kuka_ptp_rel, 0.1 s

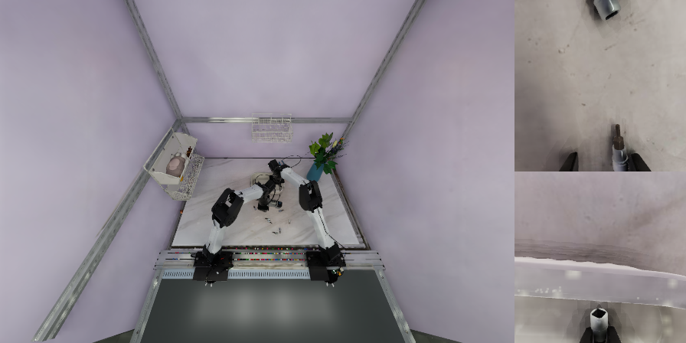R joints 28 143 124 -55 7 22, 498 -72 18, 29 0 -96, 7 -100 2, 10. L joints -41 120 85 -48 7 58, 295 10 14, -1 -18 -98, -98 17 -3, 37. Camera -127 70 919, 63 0 -77, 0 -100 0

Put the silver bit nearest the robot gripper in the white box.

R: PTP_REL {A1 -0.09, A2 0.01, A3 -0.02, A4 0.04, A5 -0.03, A6 -0.09}
R: GRIP(0.0)
L: PTP_REL {A1 0.01, A2 -0.04, A3 -0.07, A4 0.09, A5 0.01, A6 -0.13}
L: GRIP(38.3)
